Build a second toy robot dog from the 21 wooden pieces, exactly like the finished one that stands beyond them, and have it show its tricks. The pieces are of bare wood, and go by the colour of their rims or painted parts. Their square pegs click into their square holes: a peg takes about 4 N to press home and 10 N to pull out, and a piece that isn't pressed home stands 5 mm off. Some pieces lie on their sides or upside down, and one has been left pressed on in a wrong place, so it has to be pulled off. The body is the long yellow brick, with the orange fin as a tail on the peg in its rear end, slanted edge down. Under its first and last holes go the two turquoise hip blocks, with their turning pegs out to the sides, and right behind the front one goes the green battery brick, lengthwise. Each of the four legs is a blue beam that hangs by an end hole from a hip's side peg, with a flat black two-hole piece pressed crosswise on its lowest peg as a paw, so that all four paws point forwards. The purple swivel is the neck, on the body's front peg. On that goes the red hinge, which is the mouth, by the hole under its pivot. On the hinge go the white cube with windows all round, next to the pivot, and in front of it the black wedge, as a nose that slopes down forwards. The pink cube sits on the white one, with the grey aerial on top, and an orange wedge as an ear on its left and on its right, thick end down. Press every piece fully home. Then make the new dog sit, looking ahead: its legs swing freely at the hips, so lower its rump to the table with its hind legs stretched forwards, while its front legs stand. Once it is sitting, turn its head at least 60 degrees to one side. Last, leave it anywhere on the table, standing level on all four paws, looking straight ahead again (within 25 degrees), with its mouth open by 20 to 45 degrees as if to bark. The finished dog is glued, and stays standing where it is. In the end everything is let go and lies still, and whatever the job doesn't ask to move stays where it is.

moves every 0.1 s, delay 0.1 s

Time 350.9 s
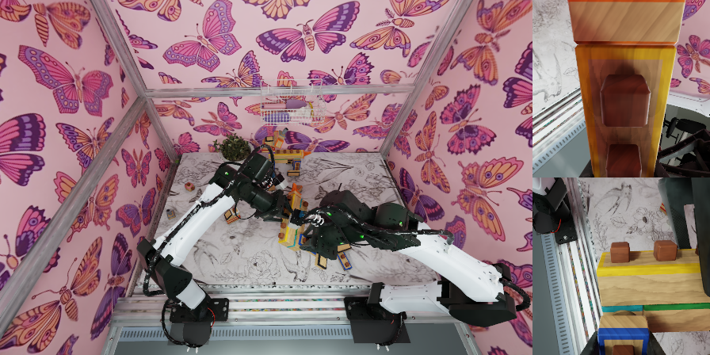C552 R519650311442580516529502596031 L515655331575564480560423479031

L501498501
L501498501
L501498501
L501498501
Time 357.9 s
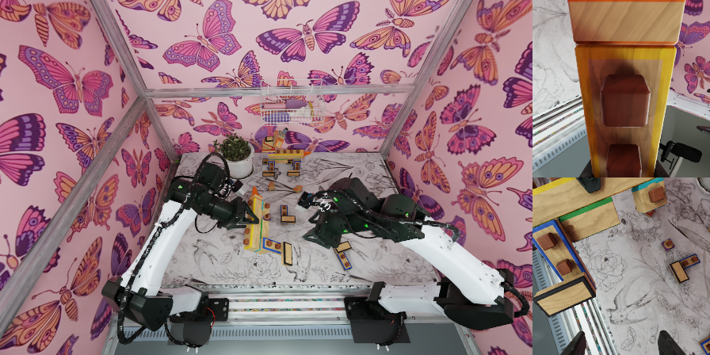C552 R523650323445580524549507587052 L487658329576565496565424490031

R492560562489537492500 L502491490499502495490
R493557561490538492500 L502491491499502495490
R495557559490538492500 L502491491499502495490
R496557558490537491500 L502491491498502495490
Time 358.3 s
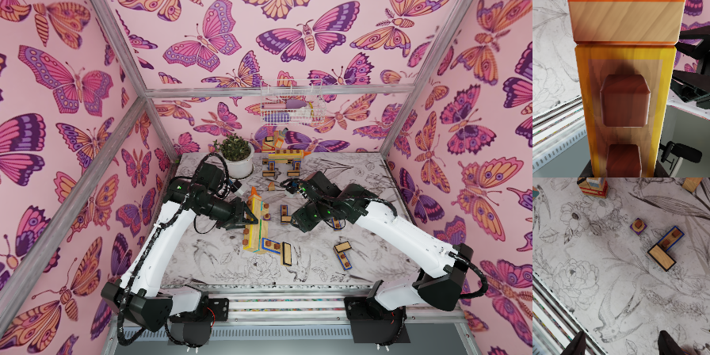C552 R519670342464589528576511564052 L487658329576565496564424489031

R498553555491536491500 L502492492499502495490
R498546553492534492500 L502494494499501497490
R499540548493532492500 L501497497
R500539544493531492500
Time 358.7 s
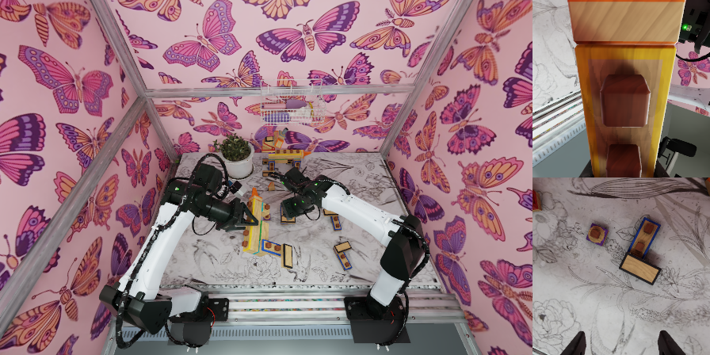C552 R517689360482595525593509534052 L487656326578562494561422489031

R502538539493528491500
R506539534492527490500
R507534529493523490500
R507530525494520491500
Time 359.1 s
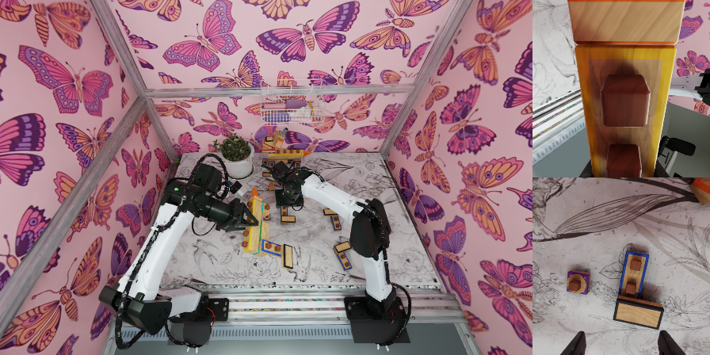C552 R513701375492597523599507509052 L487655326579561494561421489031

R507526516495514492500
R508525510496510493500
R511521501496506493500
R513518496497504492500
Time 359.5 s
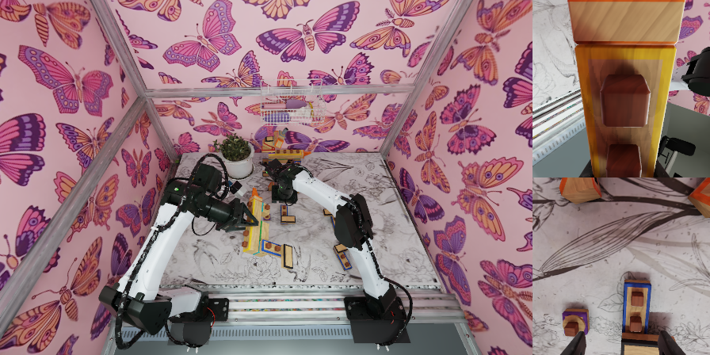C552 R512708382496598521600505497052 L487655326579561494561421489031

R512513495498503493500
R512511496498502493500
R513511496498502493500
R513511495497502493500
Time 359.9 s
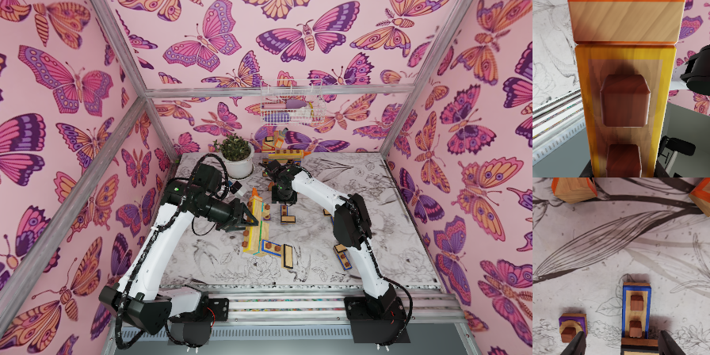C552 R512710383496598520600505496052 L487655326579561494561421489031

R513511495497502493500
R513511495497502493500
R511511494497502494500
R509509494497502495500
R507506495498501497500
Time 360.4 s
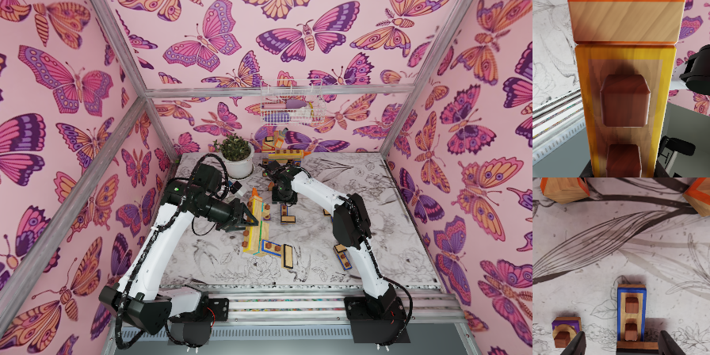C552 R513711383500598520600501495052 L487655326579561494561421489031

R504503498
hold
R499498500
R499498501
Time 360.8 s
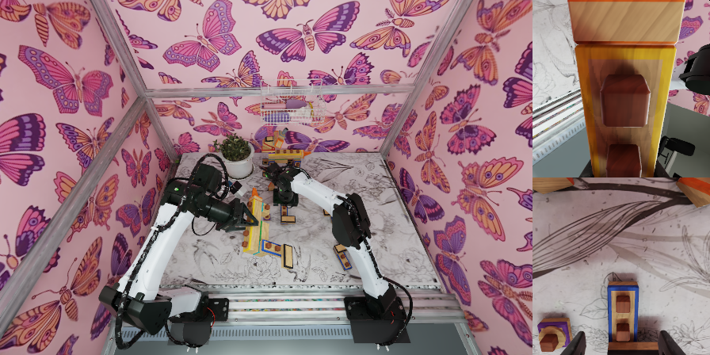C552 R515713381503598518600498494052 L487655326579562494561421490031

R499498501
R499498501
R499498500
R499498500
R499498500
R499497500
R499497500
R497504504501500501500
R495511507503500502500
R496521508
R497529507
R498528507501500501500
R498526507
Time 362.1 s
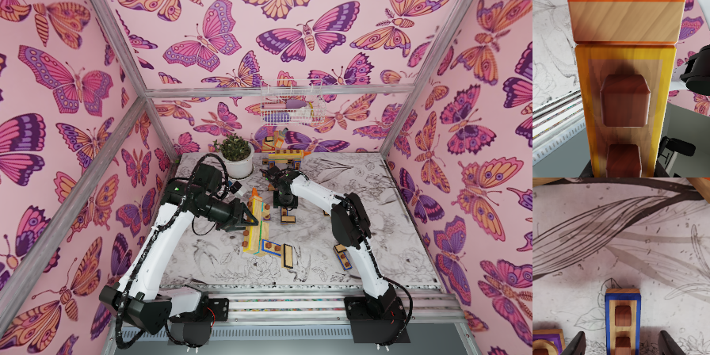C552 R515718382502598519600499494052 L487655326578562494561421490031

R499522505500500500500
R500519502
R499514502
R499511501
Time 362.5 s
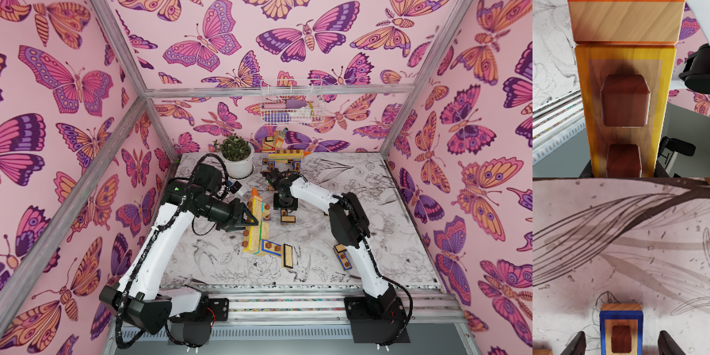C552 R515723382502598519600499493052 L487655326578562494561421490031

R498508502
R499508501
R499508501
R499508501
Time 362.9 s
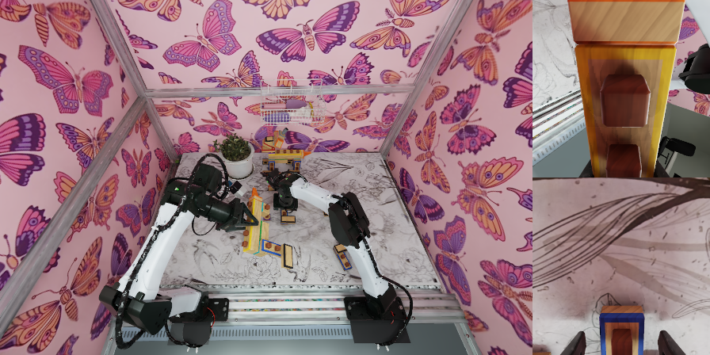C552 R515723383502598519600499493052 L487655326578562494561421490031

R500508501
R500505500
hold
hold
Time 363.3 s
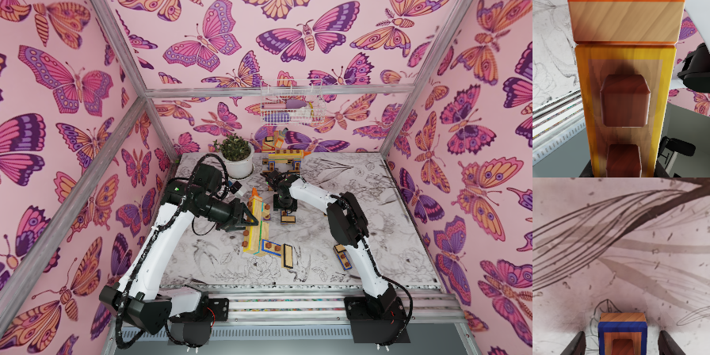C552 R515725383502598519600499493052 L487655326578562494561421490031

hold
R500500500499500499460
R500500500499500499460
R500499500499500500465
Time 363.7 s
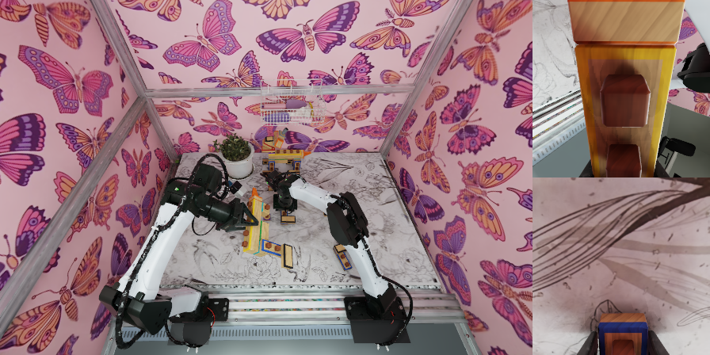C552 R515725383502598519600499493033 L487655326578562494561421490031

R499499501500500500470
R499499501500500500470
R499499501500500500470
L500501502507504501490
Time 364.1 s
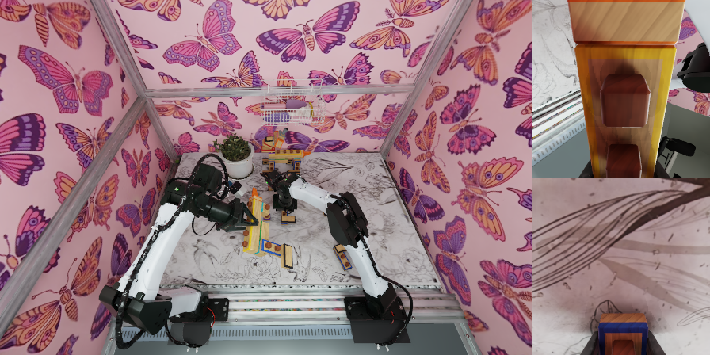C552 R515725383502598519600499493031 L487655326578562494561421490031

L500502504514508502490
L500504505523513503490
L500504506530517504490
L500505505537521504490
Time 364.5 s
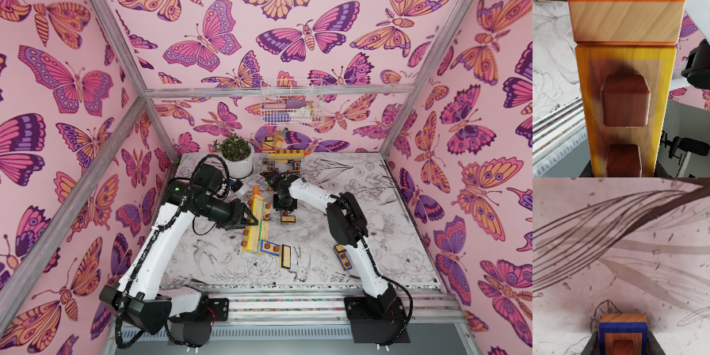C552 R515725383503598518600499493031 L487656328577564496561424477031

L500503505543524505490
L500501505546525505490
L501499505548526505490
R501490498499499499490 L501498507548526505490
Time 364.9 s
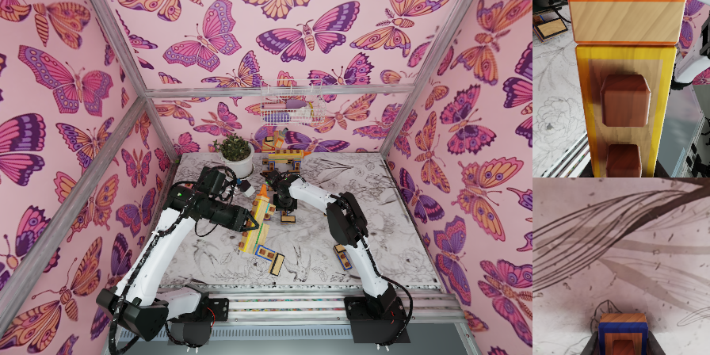C552 R515725383503598518600499493031 L488659328574567501557438446031

R503481495498498499490 L501499507548526505490
R499463493500493501490 L501497509549526505490
R495449491502489504490 L502497509549526505490
R489428487506482509490 L502496509550526504490
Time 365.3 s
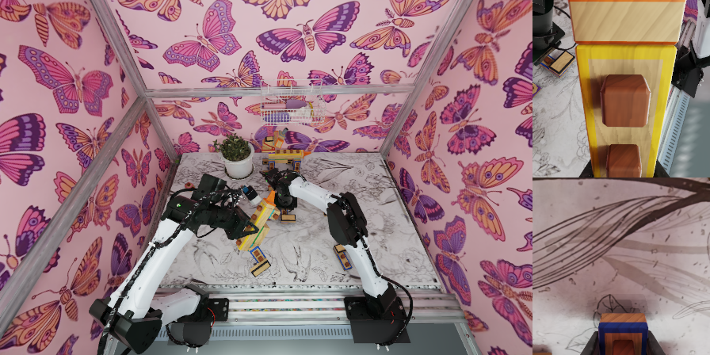C552 R515723383503598517600497496031 L489660327572569511538474411031

R483405485510477514490 L503495509550526504490
R479391480513472517490 L503494509550526504490
R478391473514470517490 L504492509551526504490
R481400464514467515490 L504491510551526504490
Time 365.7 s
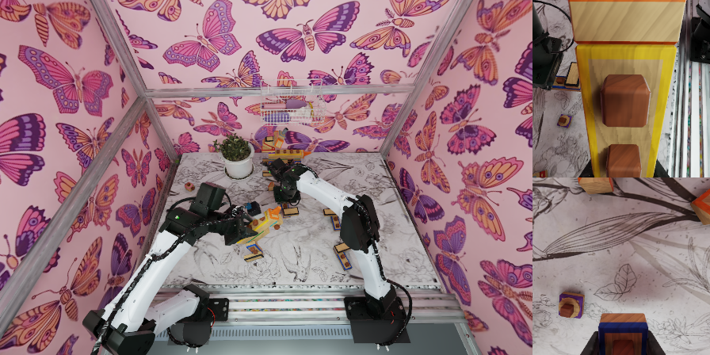C552 R512700380490597524599506515031 L489663326573566519514513402031

R484407458513464513490 L505491509552526504490
R489412451514461511490 L505490509552526503490
R492414446515459511490 L505490508552527503490
R495418438516455511490 L505489508552527503490
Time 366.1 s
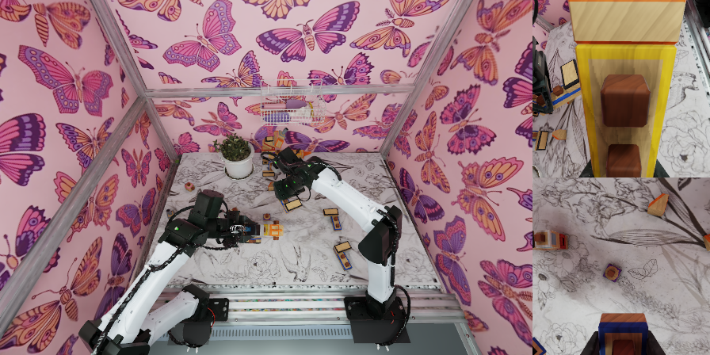C552 R507675369471591529587512547031 L490665325576560526488551415031

R497421432517452511490 L507487506552528502490
R499432428517449510490 L506487506551527502490
R500443426517447508490 L506487505550527501490
R500459427515447507490 L505487504544524500490
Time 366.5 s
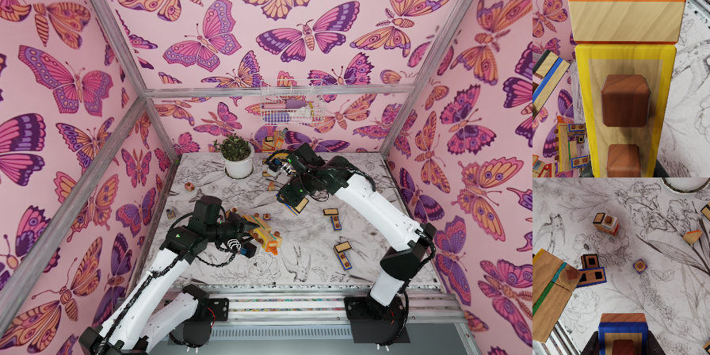C552 R506653351452584526558508581031 L490669325580553528467578448031

R500472428514446506490 L504488504539521500490
R498488431511447504490 L504487503532516499490
R497501433508447503490 L503487502526512498490
R494513443504454502490 L503487502519508498490
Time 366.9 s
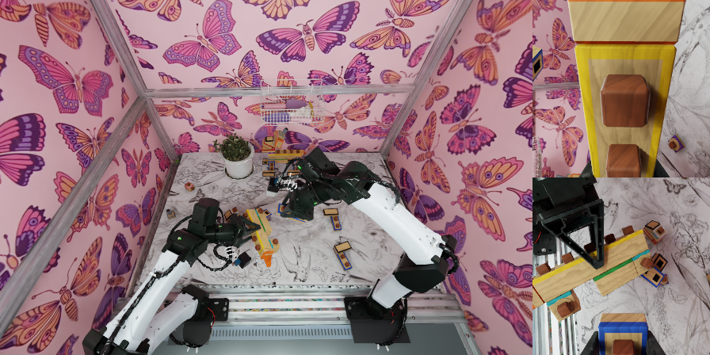C552 R505646334442580512518498598031 L490671325583548528458588476031

R492518452501461501490 L502487502514506497490
R491517467500475502490 L502486502510504497490
R490516477499486503490 L502487502508503497490
R493513484497492503490 L502488502507502497490
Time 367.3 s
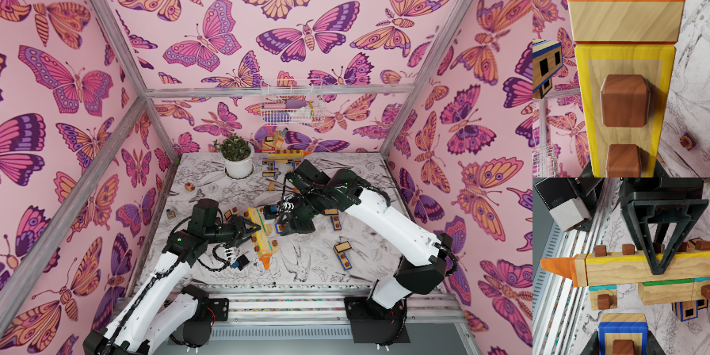C552 R503654320445583491478496598031 L490671325585545528457589488031

R494506487497495504490 L502488502507502497490
R495496489499496506490 L501489502506501497490
R496494489499496506490 L500491501504501498490
R497494489499496506490 L500494500
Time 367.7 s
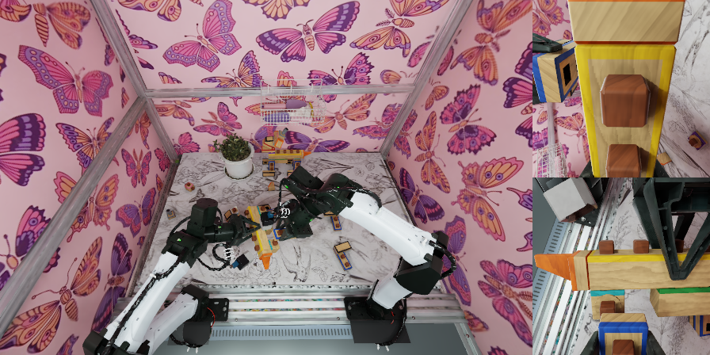C552 R502658319447584489476498597031 L490669326586543528458590492031

R497492489499497506490 L500498500
R497492489498497505490
R498491489498497505490
R499491490499497505490
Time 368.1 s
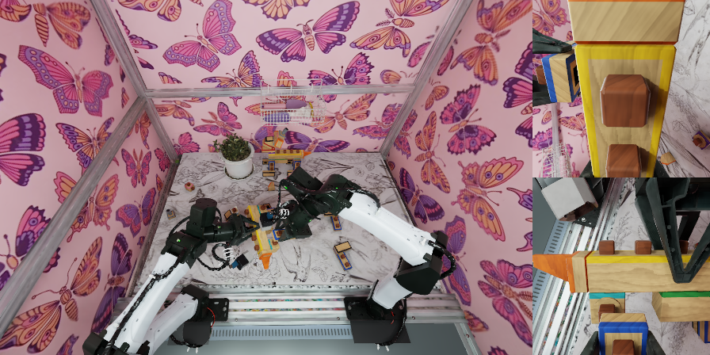C552 R502659319446583488475498597031 L490668326587541529459591494031

R500493493499498504490
R500495495500499503490
R499497498
R499501500
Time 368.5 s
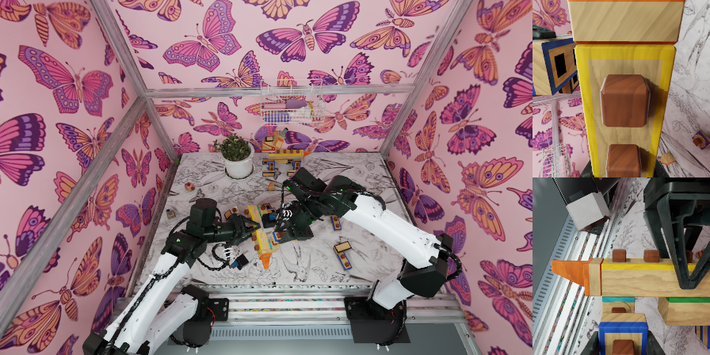C552 R502656316443581486473498596031 L490668326587541529459591494031

R500502501
R500502502
R500502501
hold
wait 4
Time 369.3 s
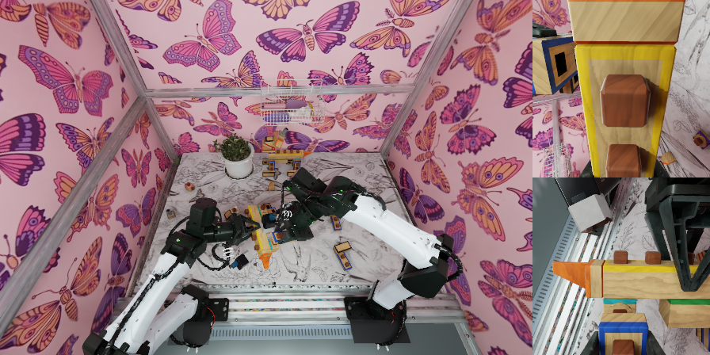C552 R501656316443581486473497596031 L490668326587541529459591494031

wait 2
R500504500499501499490
R500507498499502499490
R500508498
R500505498
R500497499
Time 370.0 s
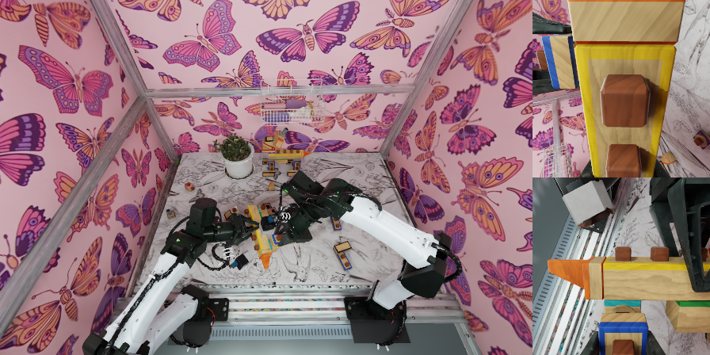C552 R501659316444582485473500596031 L491668326587541529459591494031

R501496499
R501496499
R502496500
R502496500
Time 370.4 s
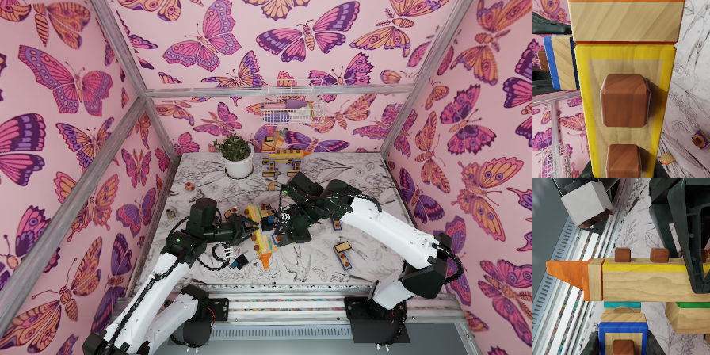C552 R501660315444581485474500596031 L490668326586542528458591494031

R502495500
R502496500
R501497500
hold
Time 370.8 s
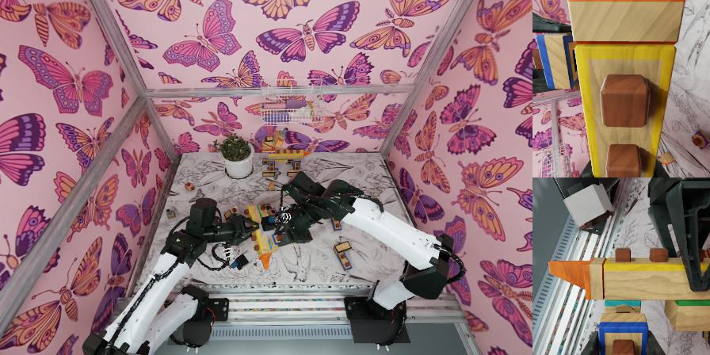C552 R501659315443581486474499597031 L490668326586542528458591494031

hold
hold
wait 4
R499500500499503499490
R499499500498505498490
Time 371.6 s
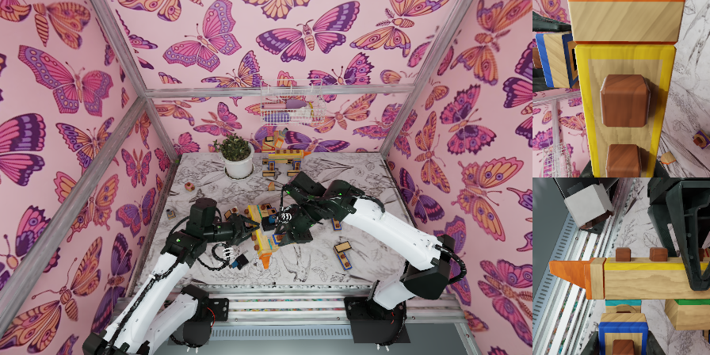C552 R501659315443581487475498597031 L490668326586541529459591494031

R499499500498505499490
R500499500498503499490
hold
hold
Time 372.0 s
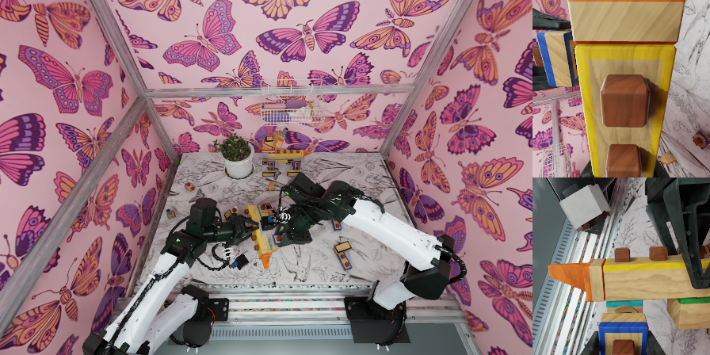C552 R501659315444582487478501598031 L490668326586541529459591494031

hold
hold
hold
hold
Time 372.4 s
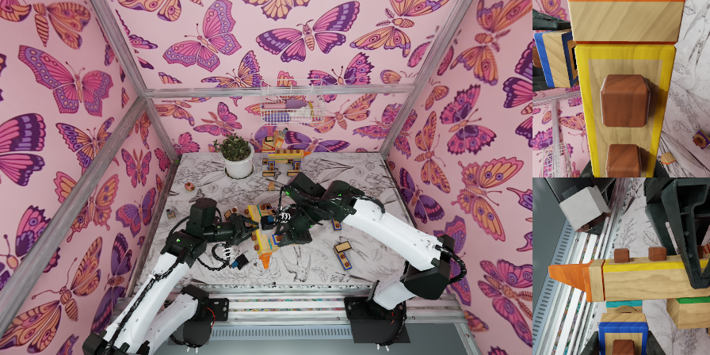C552 R501659315444582487479501598031 L490668326586541529459591494031

hold
hold
hold
hold
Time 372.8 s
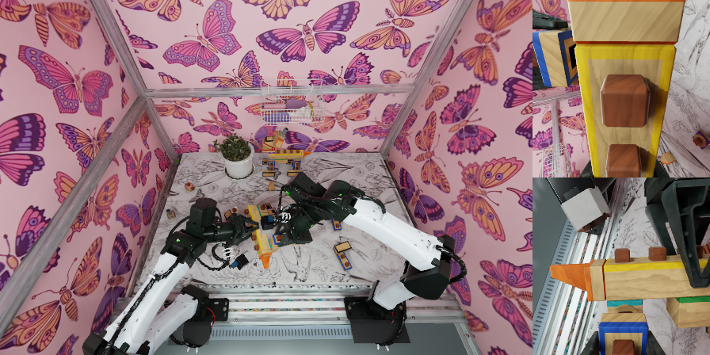C552 R501658315444582487479501598031 L490668326586541529459591494031

hold
R499501501
hold
hold
R499502501
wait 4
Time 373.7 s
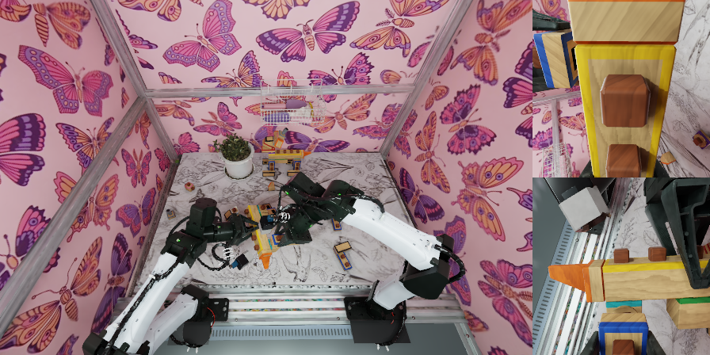C552 R501659315444582487479501598031 L490668326586541529459591494031

hold
R499502500
R498504499500499499490
R497507499
R496509499499499498490
R497507499
R497505498
R498504498
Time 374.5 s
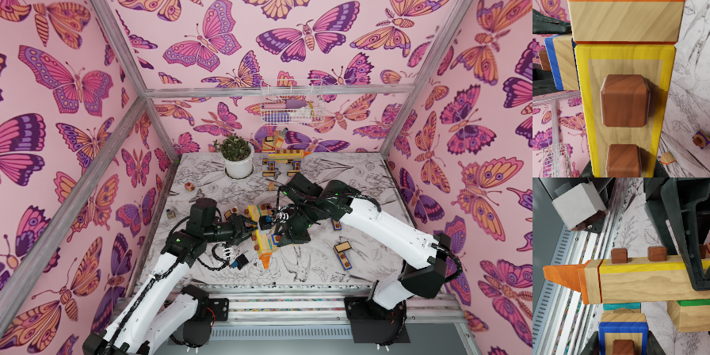C552 R501660316445582486479502598031 L490668326586541529459591494031

R498502498
R498502498
R498502498
R499502498
R499502498
R499502498
